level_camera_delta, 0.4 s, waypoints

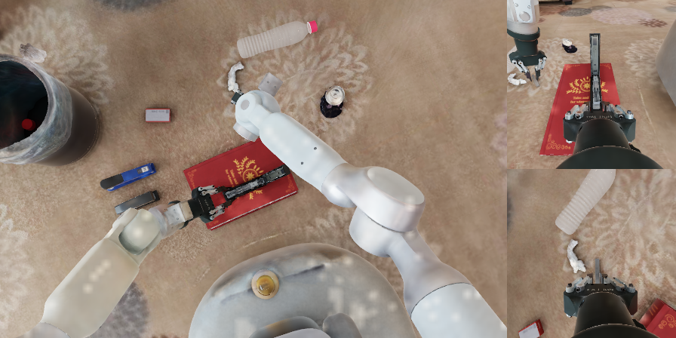R -20 1106 276, -12 94 32, 82 28 -50, 19. L -53 1054 9, 65 71 27, 39 0 -92, 31. Camera 1120, 1 100 7, 100 -1 0

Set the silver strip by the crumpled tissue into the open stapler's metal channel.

R502502498499500500481 L500500500500500500469
